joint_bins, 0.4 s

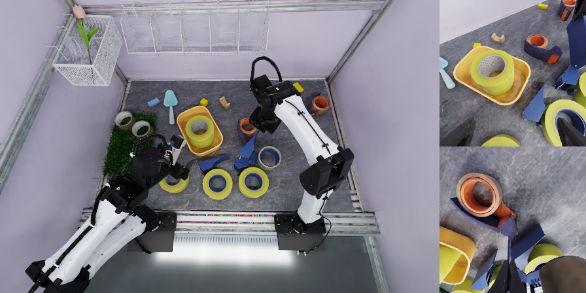R joints 25 113 112 -85 -1 60, 350 -137 171, 5 4 -100, -59 -81 -7, 3. L joints -33 44 42 -33 1 2, 231 150 209, 67 -45 -59, -57 -82 -2, 91. Camera 0 0 851, 38 3 -93, 2 -100 -3

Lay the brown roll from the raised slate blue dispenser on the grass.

132 131 134 129 132 159 0 89 144 122 154 106 118 254
